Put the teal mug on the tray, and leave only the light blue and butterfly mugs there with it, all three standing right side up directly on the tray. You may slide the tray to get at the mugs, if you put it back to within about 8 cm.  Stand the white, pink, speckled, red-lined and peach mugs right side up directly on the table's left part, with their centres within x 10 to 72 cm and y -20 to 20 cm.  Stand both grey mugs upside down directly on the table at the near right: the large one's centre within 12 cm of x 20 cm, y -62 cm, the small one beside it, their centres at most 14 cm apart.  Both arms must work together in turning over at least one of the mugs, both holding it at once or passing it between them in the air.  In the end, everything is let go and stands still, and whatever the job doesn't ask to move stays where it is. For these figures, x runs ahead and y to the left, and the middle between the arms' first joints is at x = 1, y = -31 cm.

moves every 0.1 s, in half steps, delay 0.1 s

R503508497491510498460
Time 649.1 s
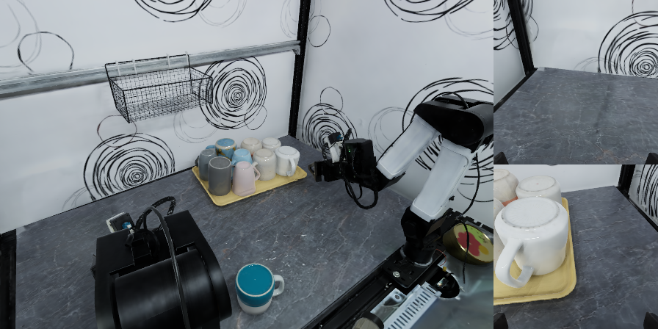C533 R565631456463536585592503539095 L429619356426513566566502575094

R507518496482522494460
R495518487472530489470
R481506484470534487491
R468498479466536482495
R464506474460540475500
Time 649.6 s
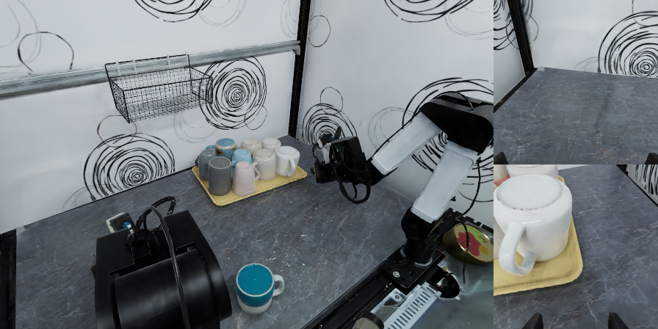C533 R560634453472549583595502531046 L429619356426513566566502575094

R461500477463536479500
R461498479466532482500
R476500486478524485500
R480494493487518491500
R493496496493510496500
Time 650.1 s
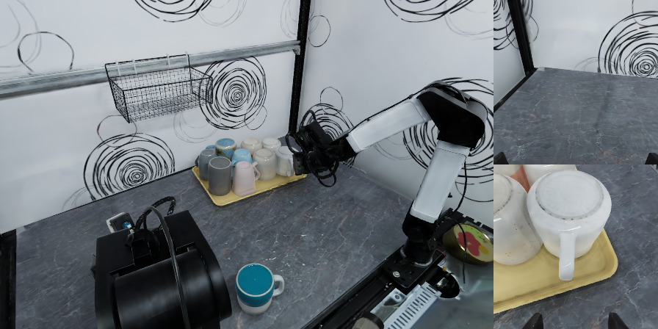C533 R546629451486563576598499519046 L429619356426513566566502575094

R499496498498502499500
R504494501
R502494501
R501494502
R500494500
R501494502
R500494500
R502494501
R500494500
R500494500
R500494500
R501494502
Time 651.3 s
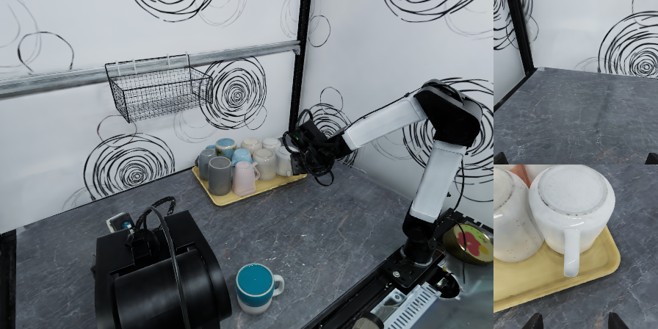C533 R545630450487565575598499518046 L429619356426513566566502575094

R501494502
R498494501
R498496501
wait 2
R482498519503498503500
R466498536506494509500
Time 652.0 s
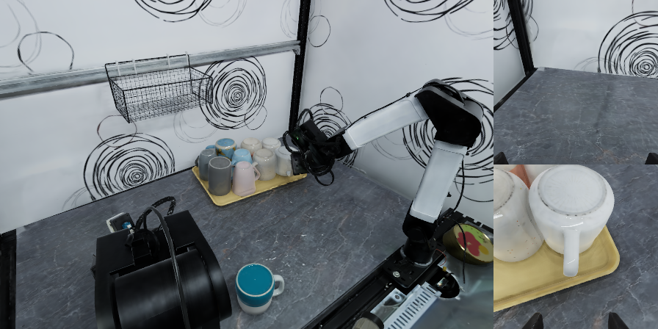C533 R545629450487565575598499518046 L429619356426513566566502575094

R459518558506494509500
R461548572503496505500
R473562571
R479560563501498502500
R484544550501498502500
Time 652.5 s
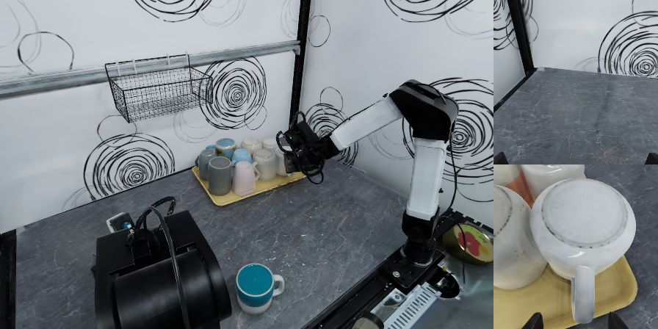C533 R541635461486564576598499518046 L429619356426513566566502575094

R488536540
R497528519499502502500
R509526502496506499500
R507520496496506499500
R505520497
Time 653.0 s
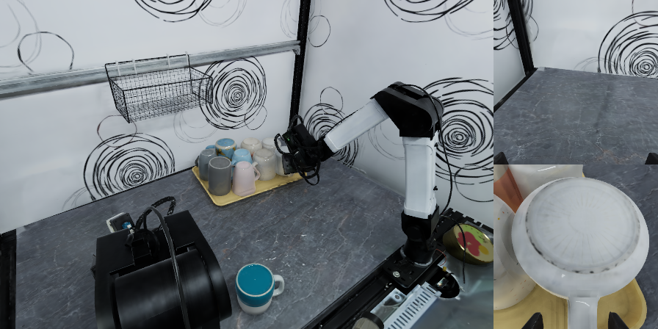C533 R541639466487564576598499518046 L429619356426513566566502575094

R506518498
R506518500
R504516501498504501460
R504516499498504501460
R504516499498504499474
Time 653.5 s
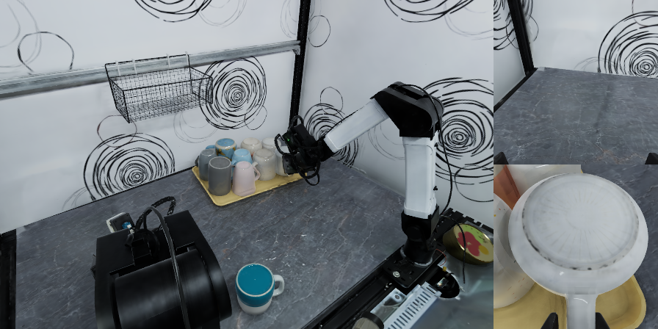C533 R541639465488565575599499517019 L429619356426513566566502575094

R502512501499502498487
R502512501499502498487
R502512501499500498487
R503494495497498497490 L511514512500510484500
R501474489493494496490 L523526523502518468500
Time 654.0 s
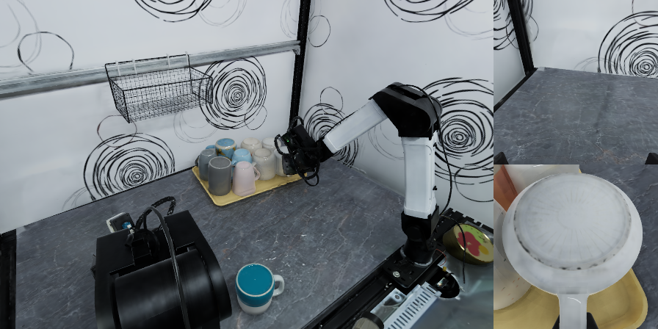C533 R541639465488564576599500516013 L429620356426513566566502575094

R513460470477488516490 L543526536507532447500
R522448451462480537490 L556518549513540431500
R540406438455476565490 L567498559520546418500
R545370435456474586490 L576490563524550409500
R513350431464480600490 L587476564523554405460
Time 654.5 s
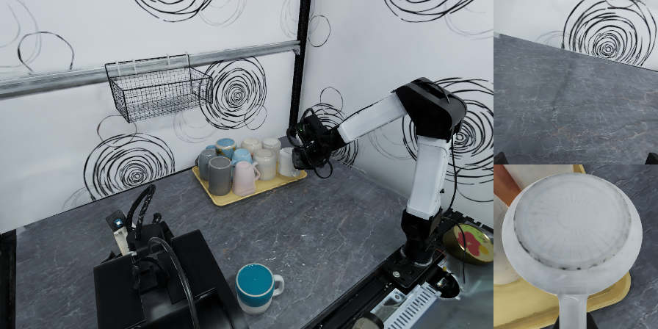C533 R548634461476575562597517517013 L437622363447529580576474560094

R473338427474482608490 L593460563525556405460
R410342410486476611490 L593446565525556405464
R373344395492468614490 L591440565525556405484
R359356388497470608490 L583418565531560411492
R355356387501474607490 L575400565536562416500
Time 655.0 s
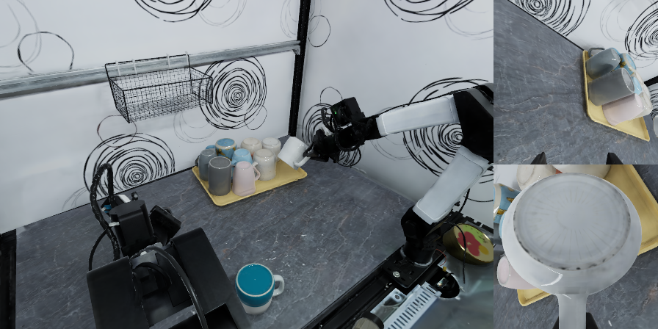C533 R546618447438562547573568507013 L452615375493532594561426530041

R360364398504484602490 L573386559539562420500
R370368412503494600490 L577376556539564422500
R376364414503496600490 L573382549536564424500
R380358413504496602490 L569392544533564427500
R377352408503494600490 L561412536529556439500
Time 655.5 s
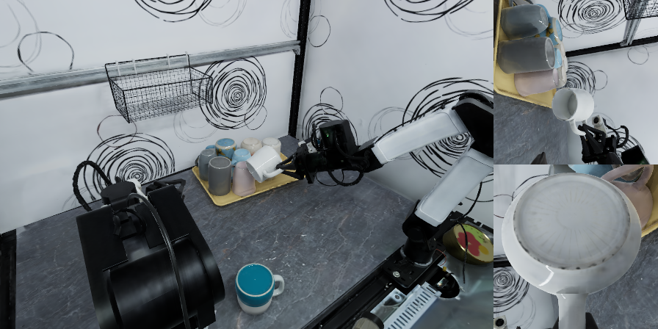C533 R521615424414537535539592498013 L463603387535508593517402502040

R376344404503492600490 L555424529526548448500
R386358412506494585490 L539442521521532468500
R399372423508496570490 L525456516516520481500
R424370447515498556490 L506466509511506493500
R443370465521498548490 L493478506508498498500
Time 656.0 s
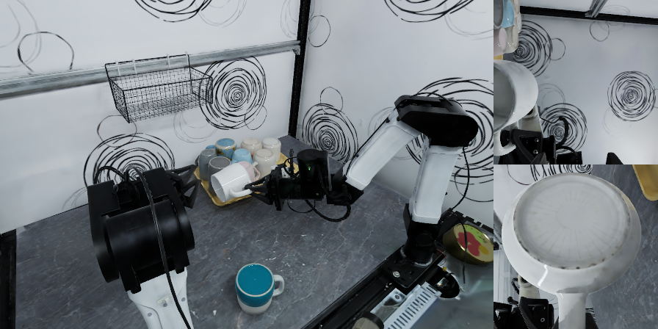C533 R498618403406520527518598491013 L470598393554488583487401494040

R470380481519496542490 L491484504506496500500
R487396489517494535490 L491486506507496502500
R494402491516494531490 L493486506507496502500
R493402489516494531490 L493486506504496501500
R493402489516494531490 L493488506504496501500
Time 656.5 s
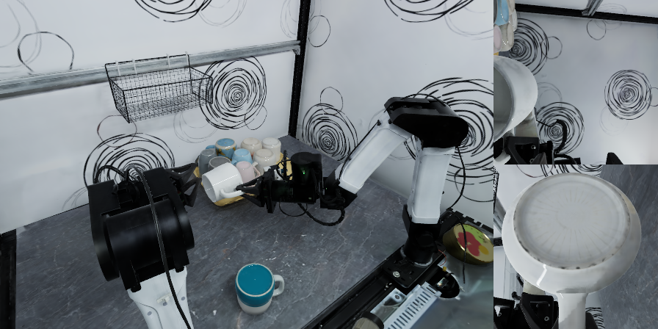C533 R494616401405516527515599493013 L470597393554486583486401493040

R493402489516494531490 L493488506504496501500
R493402489516494531490 L495488505504496501500
R493402489516494531490 L495488505
R494404491514494531490 L497490503
R494406491512494532490 L498494501
R494418493510496529490
